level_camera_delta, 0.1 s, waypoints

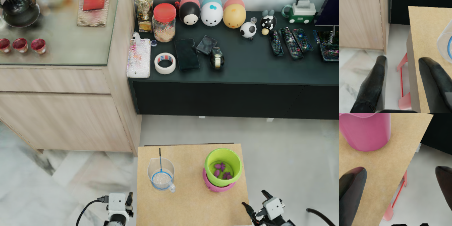R 268 1056 218, -44 44 79, 88 2 48, 71. L -177 1036 233, 3 55 84, 100 1 -3, 33. Camera 1295, -2 89 46, 100 2 0

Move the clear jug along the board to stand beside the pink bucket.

R494485507504497501500 L508487508501499500499
